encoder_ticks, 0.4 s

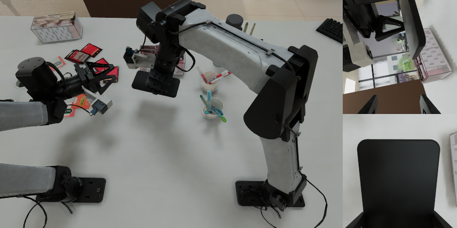R joints 45 129 124 -73 -8 -32, 332 49 126, 6 25 -97, 98 -22 0, 76. L joints 6 86 26 47 61 110, 341 199 160, 56 -82 -11, 6 18 -98, 52. Camera -3 2 571, 44 0 -90, 2 -100 1
2556,3512,3463,1217,1960,1678,76,2122,3028,2342,2586,2746,3297,52

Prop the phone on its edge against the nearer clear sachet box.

2546,3469,3443,1252,1922,1603,60,2092,3043,2343,2587,2757,3305,52
